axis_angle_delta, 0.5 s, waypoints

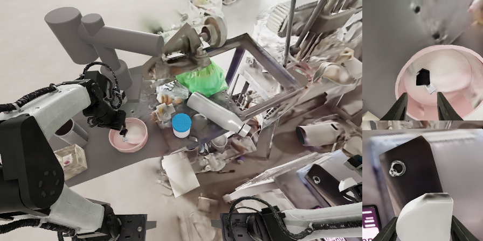R 104 -592 11, 22 2 -98, 32 -95 5, 67. L 340 248 76, 15 -5 -99, -22 -97 2, 39. Camera 22 1 623, 53 0 -85, -1 -100 -1

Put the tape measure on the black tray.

right position: 0.1 0.5 -0.6; rotation: 0.97 -0.23 -0.01 1.9; gripper: 5.6
left position: 0.0 0.0 0.0; gripper: 4.0
